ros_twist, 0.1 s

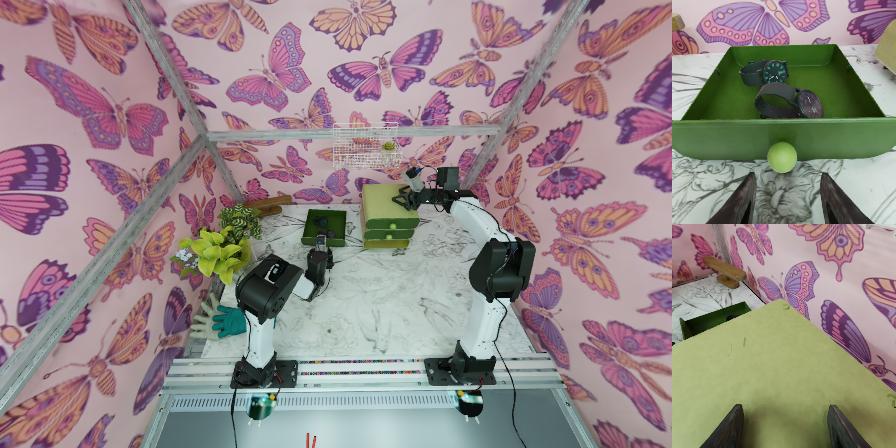R 558 -178 238, 55 71 -44, 79 -61 2, 59. L 436 133 41, 93 -9 -36, -10 -99 -2, 46. Camera -47 69 797, 64 0 -77, -1 -100 -2

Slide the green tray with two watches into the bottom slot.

right_twist: {linear: {x: 0.000, y: 0.006, z: 0.000}, angular: {x: 0.00, y: 0.00, z: 0.00}}
right_gripper: {position: 0.060}
left_twist: {linear: {x: 0.019, y: -0.005, z: -0.016}, angular: {x: 0.00, y: 0.00, z: 0.00}}
left_gripper: {position: 0.046}
